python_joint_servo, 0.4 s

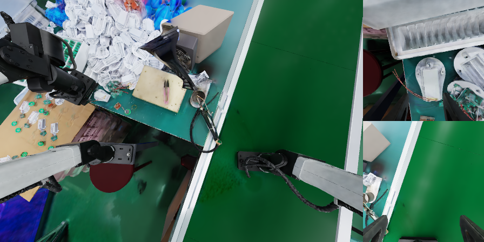R joints -12 78 98 -84 -7 -10, 276 -350 306, 44 3 -90, 0 -100 -3, 94. L joints 9 78 41 -42 -15 -55, 236 392 57, 16 28 -95, 91 -42 3, 45. Camera 74 4 442, 17 3 -99, 5 -100 -2
right.servo_j([-0.217, 1.358, 1.703, -1.472, -0.118, -0.178])
right.gripper.move(0.094)
left.servo_j([0.163, 1.357, 0.724, -0.732, -0.257, -0.956])
left.gripper.move(0.045)

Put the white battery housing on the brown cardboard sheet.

left.servo_j([0.099, 1.407, 0.805, -0.811, -0.314, -1.090])
left.gripper.move(0.046)
